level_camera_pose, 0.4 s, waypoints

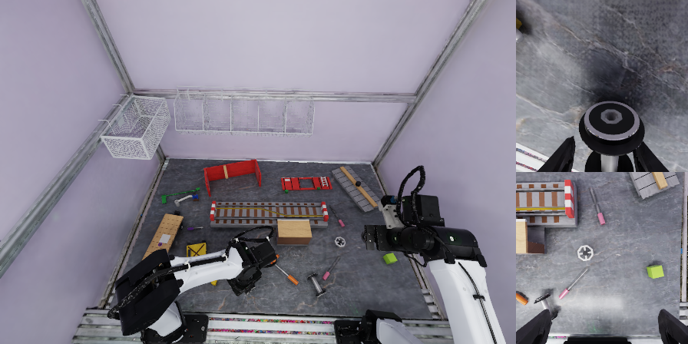R 373 621 267, 1 90 43, 100 0 -2, 92. L -40 832 187, -2 100 -1, 80 3 60, 49. Camera 859, 1 77 64, 100 -1 0
R593655317501590543600500498092 L490708297498600499580503560049

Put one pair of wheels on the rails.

L491708298500600500580500560050
